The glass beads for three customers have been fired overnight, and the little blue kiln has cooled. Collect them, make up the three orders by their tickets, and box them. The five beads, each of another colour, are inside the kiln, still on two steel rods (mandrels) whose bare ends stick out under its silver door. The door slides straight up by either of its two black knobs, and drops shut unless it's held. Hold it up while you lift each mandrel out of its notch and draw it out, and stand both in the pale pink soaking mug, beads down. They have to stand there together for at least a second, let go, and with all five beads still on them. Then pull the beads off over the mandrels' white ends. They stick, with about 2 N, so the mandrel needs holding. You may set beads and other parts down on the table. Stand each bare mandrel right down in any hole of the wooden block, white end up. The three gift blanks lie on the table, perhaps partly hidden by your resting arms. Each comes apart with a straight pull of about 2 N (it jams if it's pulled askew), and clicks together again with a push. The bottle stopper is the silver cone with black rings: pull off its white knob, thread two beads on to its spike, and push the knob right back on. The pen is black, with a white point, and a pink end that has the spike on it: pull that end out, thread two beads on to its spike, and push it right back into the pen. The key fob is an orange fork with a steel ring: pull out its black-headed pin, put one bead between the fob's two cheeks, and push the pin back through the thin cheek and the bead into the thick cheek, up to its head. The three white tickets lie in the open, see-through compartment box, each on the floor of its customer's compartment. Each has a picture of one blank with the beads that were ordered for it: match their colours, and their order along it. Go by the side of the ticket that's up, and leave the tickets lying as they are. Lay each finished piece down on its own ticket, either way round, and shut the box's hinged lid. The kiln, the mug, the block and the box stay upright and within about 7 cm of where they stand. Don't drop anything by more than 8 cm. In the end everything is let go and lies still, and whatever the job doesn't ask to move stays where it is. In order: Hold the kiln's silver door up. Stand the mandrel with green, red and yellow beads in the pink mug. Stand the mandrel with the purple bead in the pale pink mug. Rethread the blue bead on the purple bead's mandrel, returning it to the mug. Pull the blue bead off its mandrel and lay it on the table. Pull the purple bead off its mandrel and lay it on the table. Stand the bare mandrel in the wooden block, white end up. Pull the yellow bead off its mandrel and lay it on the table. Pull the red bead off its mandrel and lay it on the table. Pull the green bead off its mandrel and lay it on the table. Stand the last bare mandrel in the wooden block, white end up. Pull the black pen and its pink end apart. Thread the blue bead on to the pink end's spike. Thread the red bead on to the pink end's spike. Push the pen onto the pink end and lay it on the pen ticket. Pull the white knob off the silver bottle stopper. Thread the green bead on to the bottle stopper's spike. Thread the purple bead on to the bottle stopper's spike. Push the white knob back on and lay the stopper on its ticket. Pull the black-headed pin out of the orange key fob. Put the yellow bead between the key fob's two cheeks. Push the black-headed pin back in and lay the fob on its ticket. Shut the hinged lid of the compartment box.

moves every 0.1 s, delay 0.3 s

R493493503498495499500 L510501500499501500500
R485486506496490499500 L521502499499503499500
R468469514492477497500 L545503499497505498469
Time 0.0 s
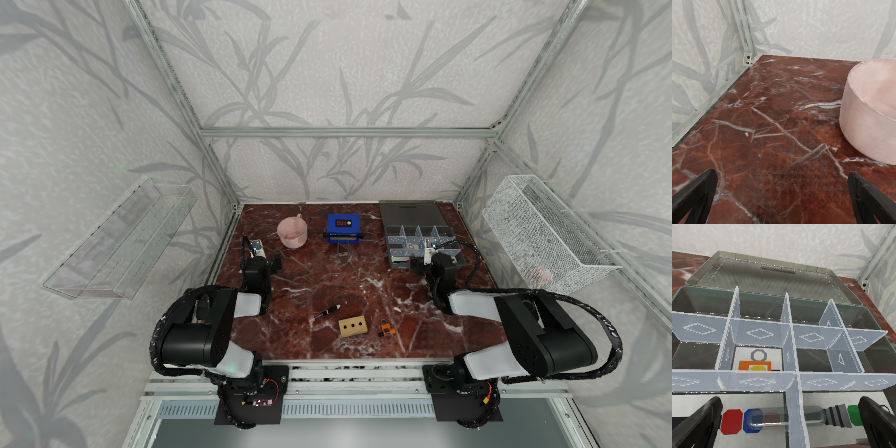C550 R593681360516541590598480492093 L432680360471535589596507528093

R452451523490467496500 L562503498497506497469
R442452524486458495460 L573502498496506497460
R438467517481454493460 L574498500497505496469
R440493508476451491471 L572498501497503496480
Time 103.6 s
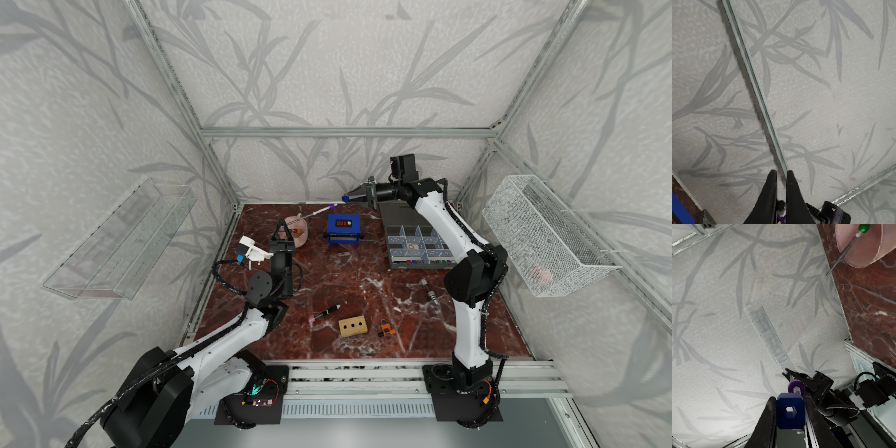C550 R512620373403524503520588457017 L467615348492464593528410468005

R501502500
hold
hold
hold
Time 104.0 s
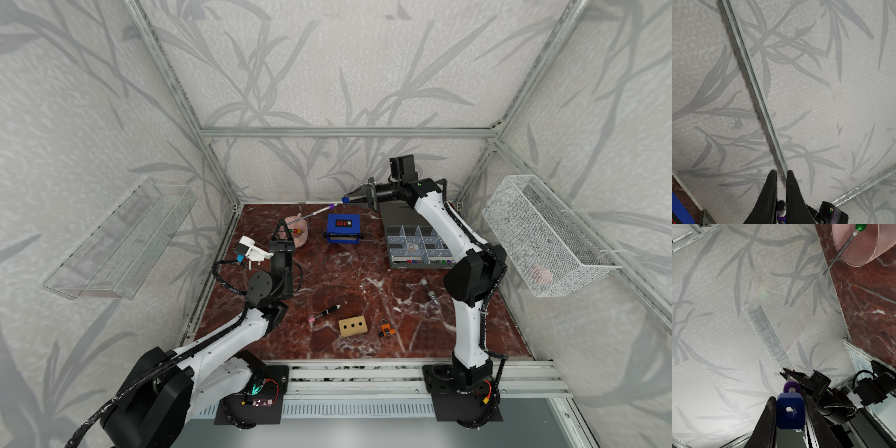C550 R513621373403524502521588456018 L467615348492464593528410468005

R500508497503499497490
R501514494507498494490
R502532486515495486490
R503547480523493480490
R506560476529492474490
R506564470534490471490
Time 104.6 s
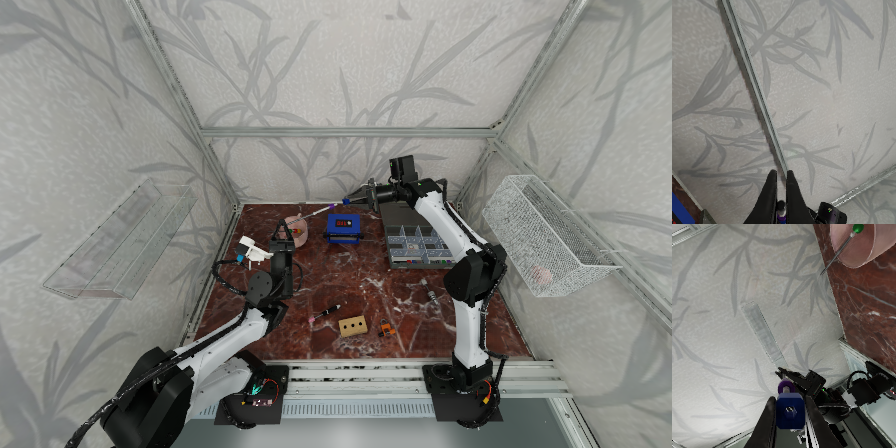C550 R513623372404527501525589462018 L467615348492464593528410468005

R507553468540488471490
R508542470545487471490
R509539476547487472490
R508541482548487472490
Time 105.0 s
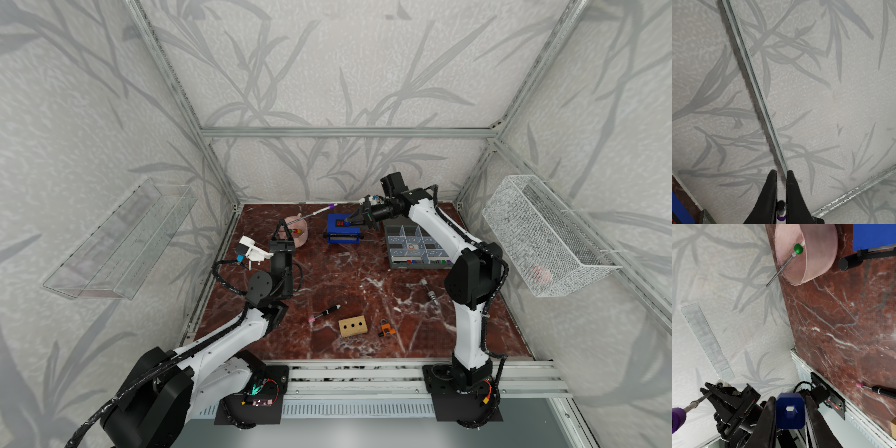C550 R514648363414551499551585484018 L467615348492464593528410468005

R508544487547488472490
R508544491547489473490
R508542494547489473490
R507538497548490474490
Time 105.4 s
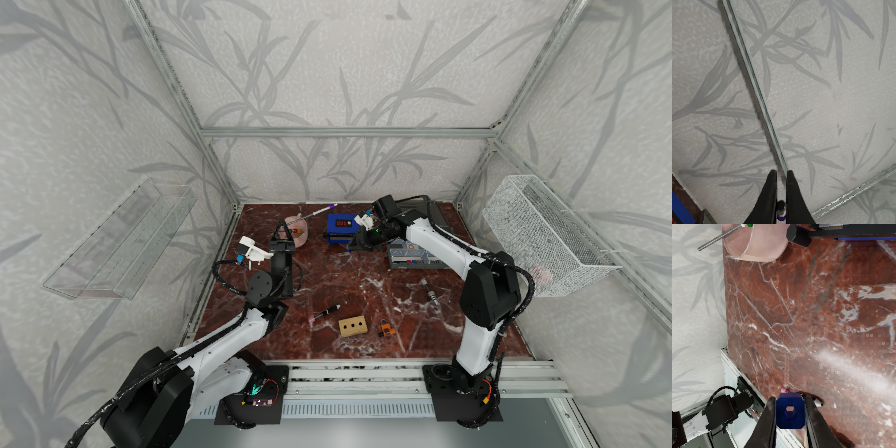C550 R517666350432573507572566523018 L467615348492465593528410468005

R505533501547490476490
R504530504545492479490
R502520513536496486490
R499512519528499493490
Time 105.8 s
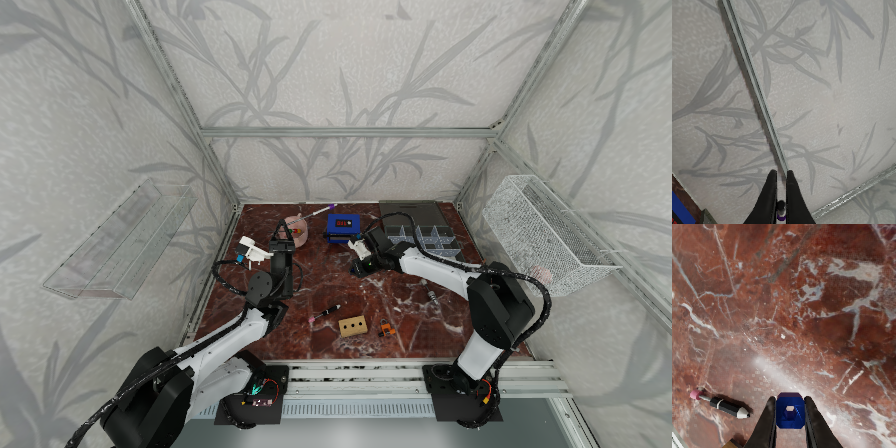C550 R520690338454585526578525557018 L467615348492465593528410468005

R496503524521502499490
R497507520514503500490
R499508514509504500490
R499506511507504501490
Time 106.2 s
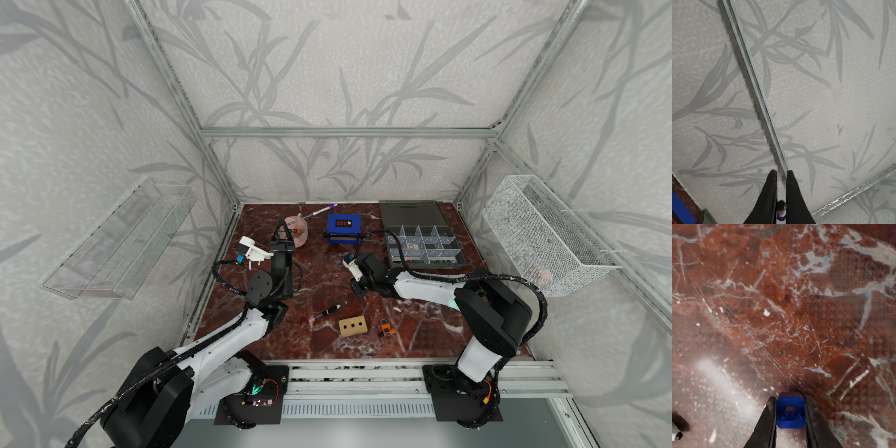C550 R520697338459581542576505565018 L467615348492465593528410468005

R500505508505503500490
R502504505503503500490
R503504503502503499490
R504505502502503498490
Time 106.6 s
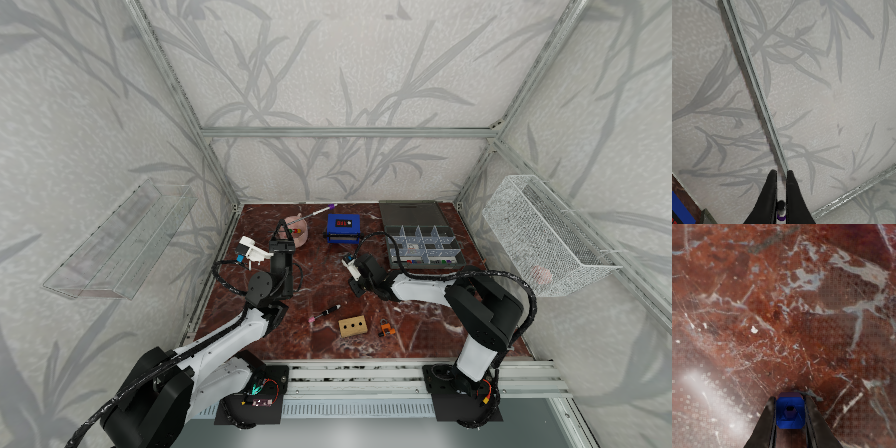C550 R519698341458578546576503565018 L467615348492465593528410468005

R504504502502503498490
R504504502502503498490
R504504501501503498490
R504504500500503498490
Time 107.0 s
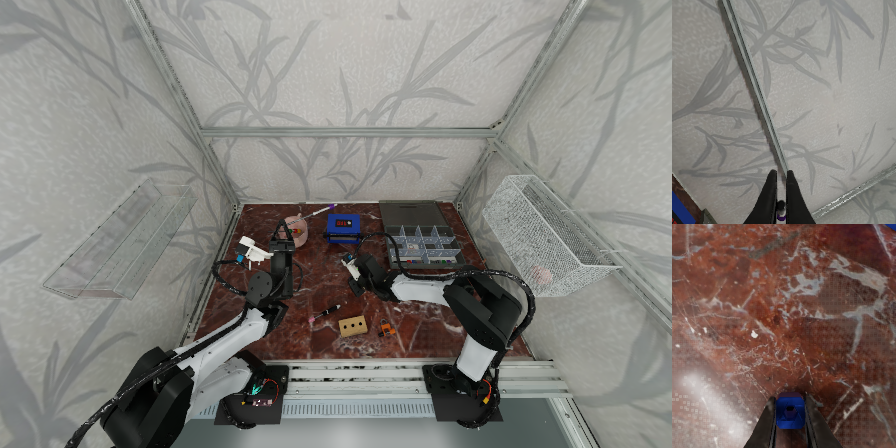C550 R519698341458578547576502565018 L467615348492465593528410468005

R504504500
R504504499
R503504499
R503504499
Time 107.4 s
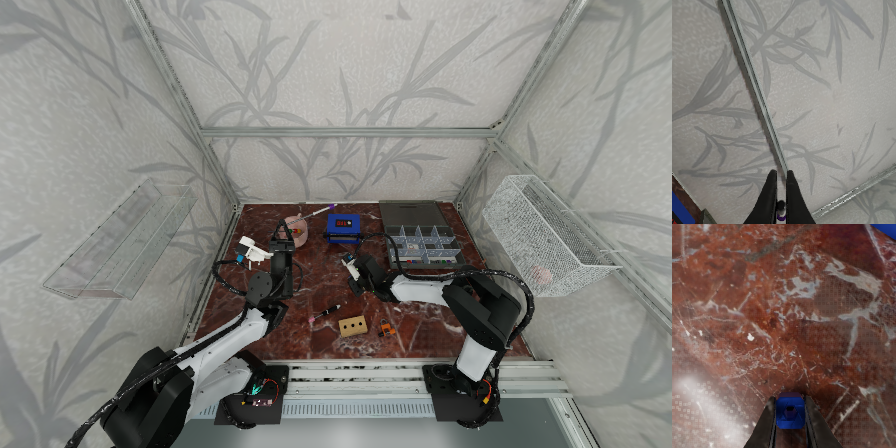C550 R519698342459577549577500564018 L467615348492464593528410468005

R503504498
R503504498
R503504498
R503504498
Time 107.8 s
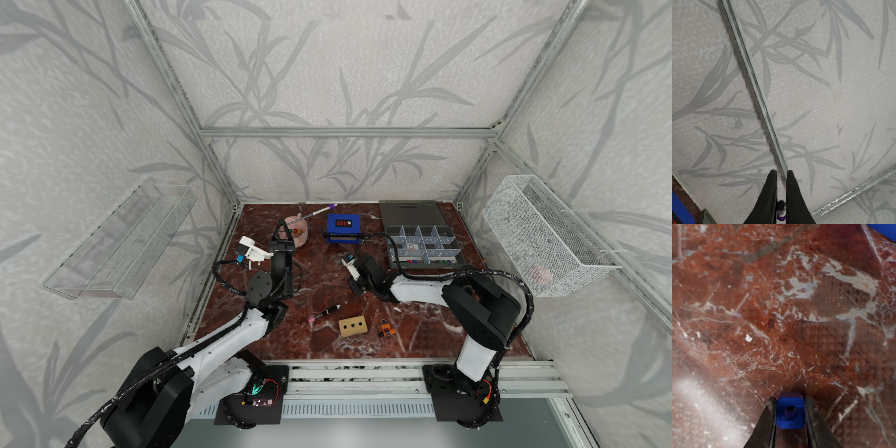C550 R519698342459577549577500563018 L467615348492464593528410468005

R502503498
R502504498
R502504498
R502502499499500499514
R501501499499500499505
R500499499499500499525
R496495500500499501518
R496482500499498501512
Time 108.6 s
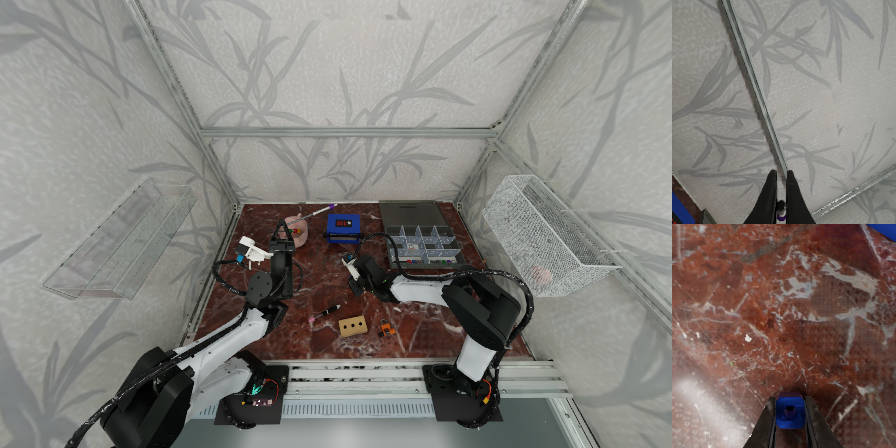C550 R520699342461578550578499562029 L467615348492464593528410468005

R494469498499497501500
R494461498499497501500
R493454499501497503500
R488441507499498511500
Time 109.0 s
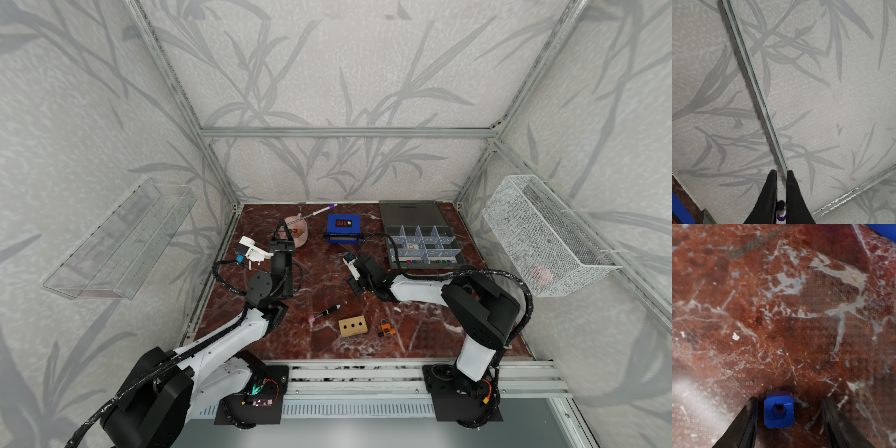C550 R521699342464579549579498561043 L467615348492464593528410468005

R484430515497499518500
R482416522490502528509
R486408526483504535509
R486403524478504540527
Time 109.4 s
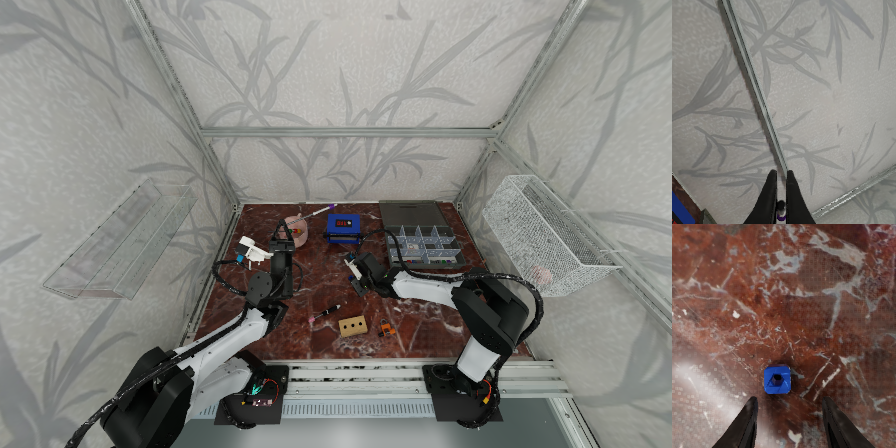C550 R523692341465584542580504560045 L467615348492464593528410468005

R486402518475503542523
R484403511473502542512
R484406508471501542500
R484411507470500542500
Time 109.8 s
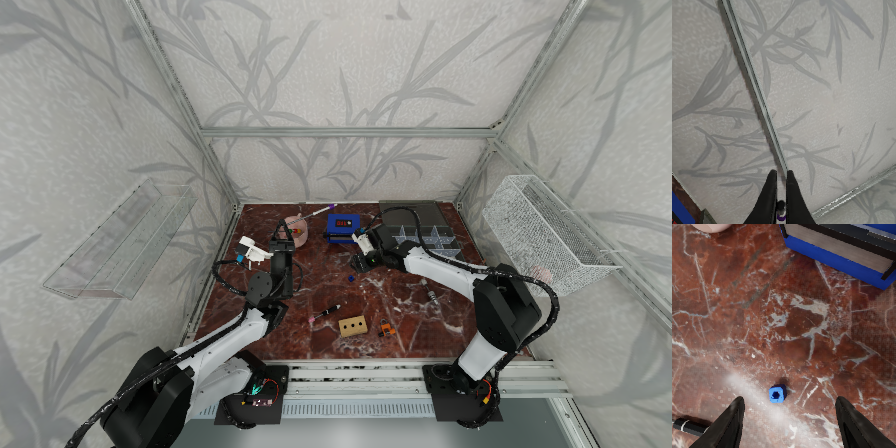C550 R524670353444577530580540544073 L467615348492464593528410468005

R487413507469500542500
R489410507470500542500
R490405507471501543500
R491401508473501543500
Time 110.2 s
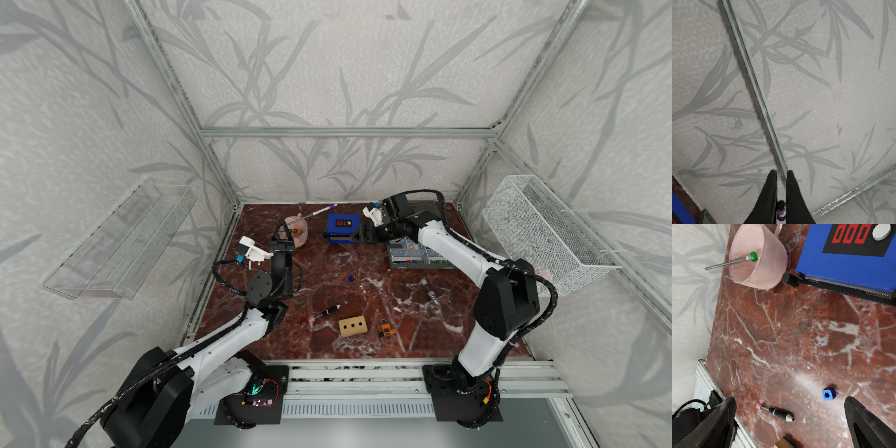C550 R524651361422561516563576519073 L467615348492464593528410468005

R492398509474501543500
R487407508480500539500
R482416506486498534500
R471440497495496525500
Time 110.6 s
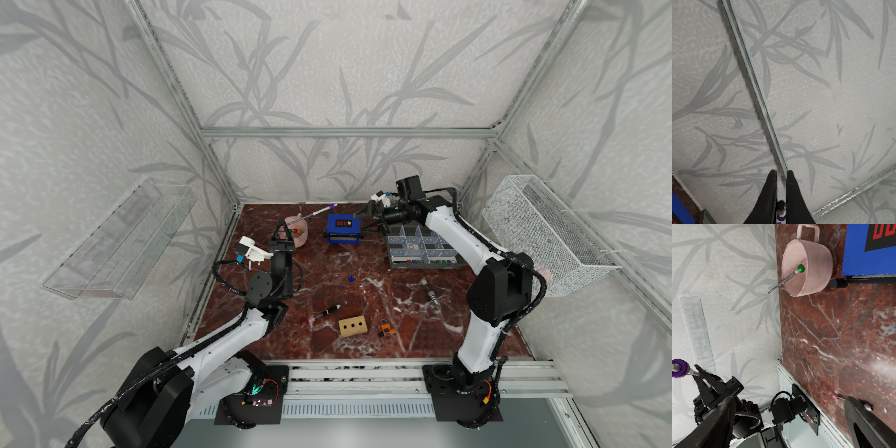C550 R523633367407535511533593483073 L467615348492464593528410468005

R463461490502494517500
R457474485506493512500
R458477486509495509500
R465475490511497507500
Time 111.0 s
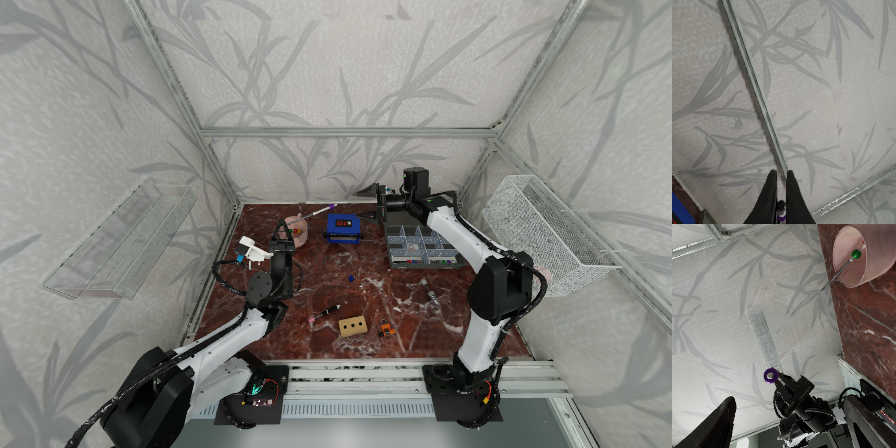C550 R515625369402517510513593466073 L467615348492464593528410468005

R470472493513499507500
R480469496513499507470
R488466497513499507470
R495465497513498507484
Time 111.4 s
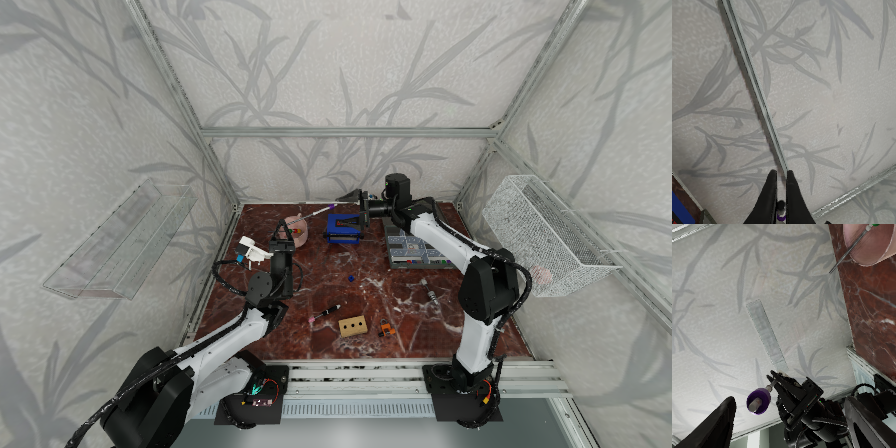C550 R504628366402516507513592464073 L467615348492464593528410468005

R495467493512496506500 L499495500
R496466493513496506500 L500496500
R496465493513496506500 L500496500
R496466493513496506500 L500496500
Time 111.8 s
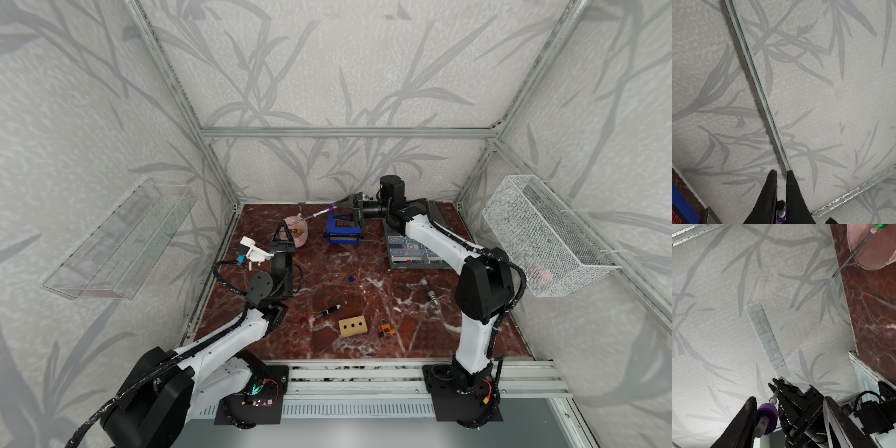C550 R502628367402516509512593464044 L467616348493465594529410469005

R496468493512496506500 L500497501
R498474494511497505500
R500481495508498503500
R502487497505499502500
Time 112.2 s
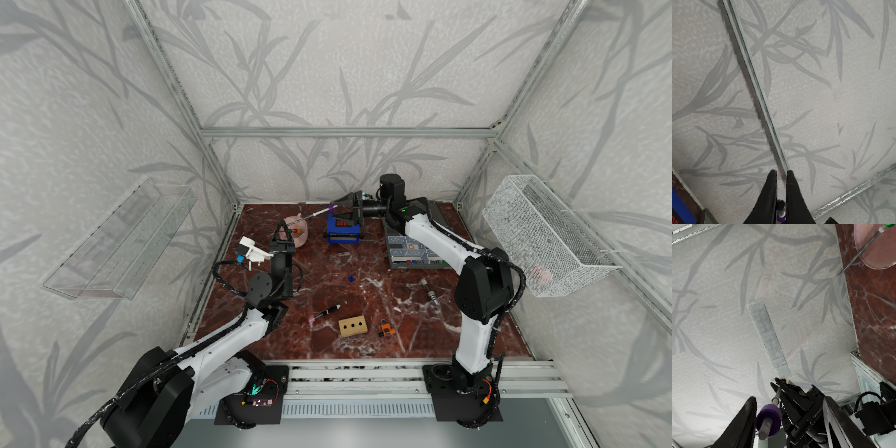C550 R501624366401513508509595469044 L467615347492464593528410468005

R502489497503499501500
R502492497
R503493498 L500502501
R503495499 L500503501
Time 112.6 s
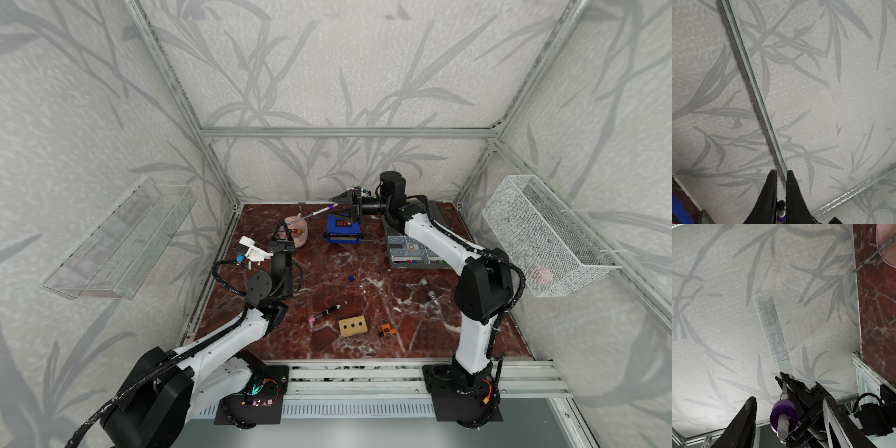C550 R500621366401510507508596474044 L467614347492464593528410467005

R502496499 L500502501
R502498499 L501502501
hold
R501502501
